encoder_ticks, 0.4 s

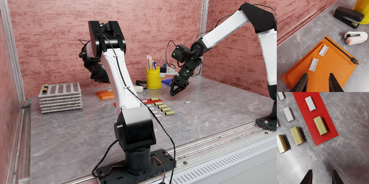R joints 26 110 71 -27 -16 -26, 372 -70 46, 24 41 -88, 84 -55 -2, 34. L joints -2 139 113 -25 34 35, 593 181 77, 49 -58 -65, -77 -64 0, 37. Camera -370 485 360, 85 -42 -32, -44 -90 0
2346,3302,2859,1746,1867,1749,34,2031,3626,3334,1762,2436,2446,37

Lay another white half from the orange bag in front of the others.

2233,3299,2877,1766,1820,1706,34,2017,3682,3409,1749,2428,2434,38
